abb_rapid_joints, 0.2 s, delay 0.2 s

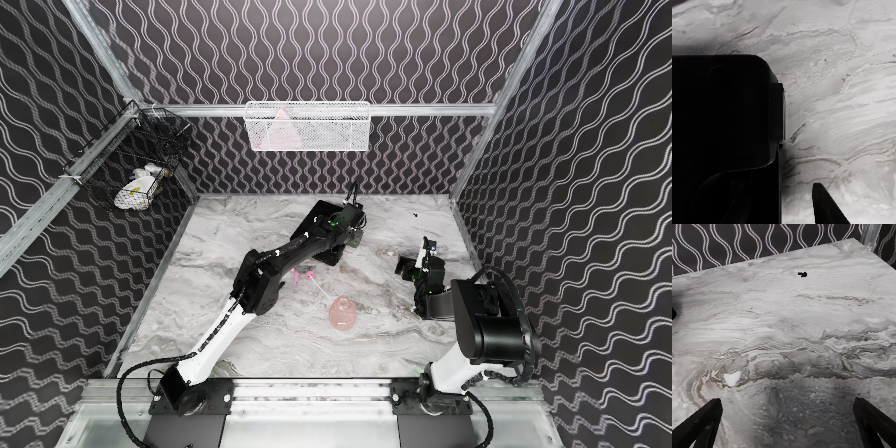R joints -4 96 22 45 1 9, 387 -331 53, 88 -7 -47, -15 -98 -13, 93. L joints -43 154 139 -37 -10 -12, 501 -122 43, 56 -28 -78, -46 -89 -1, 41. Camera -56 -62 799, 63 0 -78, 0 -100 0
T_ROB_R: MoveAbsJ [-3.9,95.7,22.2,45.3,1.2,8.8], vmax, fine, tool0;
T_ROB_R: g_MoveTo 93.4;
T_ROB_L: MoveAbsJ [-43.1,154.4,139.1,-37.2,-10.2,-12.0], vmax, fine, tool0;
T_ROB_L: g_MoveTo 41.1;

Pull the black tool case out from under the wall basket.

T_ROB_R: MoveAbsJ [-4.6,97.3,26.9,39.8,-4.6,3.6], vmax, fine, tool0;
T_ROB_R: g_MoveTo 86.1;
T_ROB_L: MoveAbsJ [-43.7,150.5,138.7,-40.1,-11.1,-12.6], vmax, fine, tool0;
T_ROB_L: g_MoveTo 42.2;
